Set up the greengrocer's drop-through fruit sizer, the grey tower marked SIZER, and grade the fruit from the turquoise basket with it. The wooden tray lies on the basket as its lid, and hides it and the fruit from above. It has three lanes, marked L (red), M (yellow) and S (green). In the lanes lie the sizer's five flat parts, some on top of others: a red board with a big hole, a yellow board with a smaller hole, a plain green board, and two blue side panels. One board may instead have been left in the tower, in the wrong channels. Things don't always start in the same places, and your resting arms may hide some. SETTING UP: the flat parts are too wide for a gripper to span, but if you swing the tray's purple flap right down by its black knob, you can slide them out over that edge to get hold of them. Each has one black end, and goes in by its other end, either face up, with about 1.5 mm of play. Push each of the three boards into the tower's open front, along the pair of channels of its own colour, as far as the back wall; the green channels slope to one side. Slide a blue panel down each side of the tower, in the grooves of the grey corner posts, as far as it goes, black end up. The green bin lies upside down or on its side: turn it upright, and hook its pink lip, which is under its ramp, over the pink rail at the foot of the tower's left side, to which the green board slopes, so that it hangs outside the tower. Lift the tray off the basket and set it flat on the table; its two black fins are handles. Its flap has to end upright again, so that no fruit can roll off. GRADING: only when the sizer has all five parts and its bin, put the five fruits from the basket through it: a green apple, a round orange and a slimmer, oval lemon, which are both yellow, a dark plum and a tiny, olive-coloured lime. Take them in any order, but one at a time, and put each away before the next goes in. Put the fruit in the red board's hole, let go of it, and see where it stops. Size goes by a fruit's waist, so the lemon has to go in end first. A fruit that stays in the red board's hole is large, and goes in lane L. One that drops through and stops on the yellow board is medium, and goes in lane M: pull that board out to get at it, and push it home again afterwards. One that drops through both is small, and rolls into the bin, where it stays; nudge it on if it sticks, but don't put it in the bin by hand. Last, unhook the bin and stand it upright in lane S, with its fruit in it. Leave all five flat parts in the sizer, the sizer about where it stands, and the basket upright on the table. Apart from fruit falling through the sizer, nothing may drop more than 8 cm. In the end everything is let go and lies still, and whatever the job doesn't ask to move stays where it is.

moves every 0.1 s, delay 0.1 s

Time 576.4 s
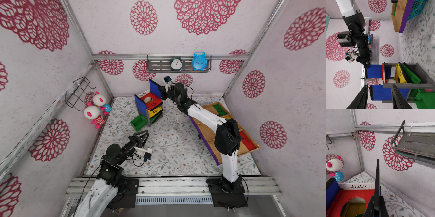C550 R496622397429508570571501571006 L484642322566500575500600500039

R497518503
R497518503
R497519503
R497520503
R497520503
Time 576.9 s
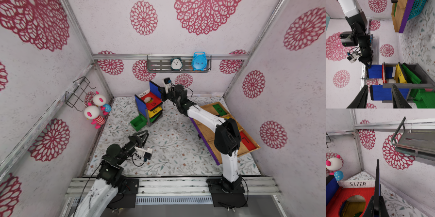C550 R496625397429508570571501571006 L484642322566500575500600500039

R497520503
R497522504
R497523504
R497524503
R497525503
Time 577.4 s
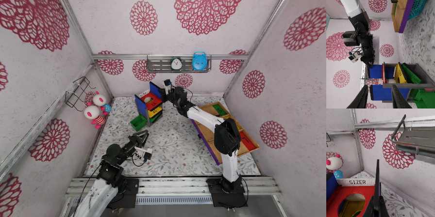C550 R496627397429507570571500571006 L484642322566500575500600500039

R497527503
R497528503499500498500
R498529503
R498532503498500498500
R498535504497500497500
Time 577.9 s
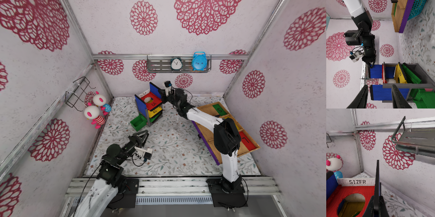C550 R497628397429503571571500571006 L484642322566500575500600500039

R497535504496499496500
R497535504495499495500
R497535505494499495500
R497535505494499495500
R497535505494499495500
R497535505494499495500
R497534504494499495500
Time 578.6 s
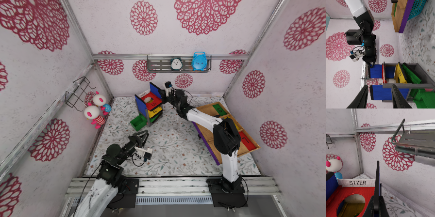C550 R497628396429501571571499571006 L484642322566500575500600500039

R497532504494499495500
R498516501497500497500
R499503500
R500503500
R501502500499500499537
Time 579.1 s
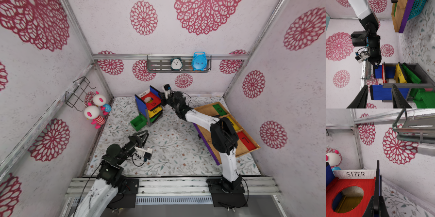C550 R496636397429506570570500571006 L484642322566500575500600500039

R501501500500500500537
R500498500501500501520
R500493500502500502500
R503480496503500502500
R507468493503500502500
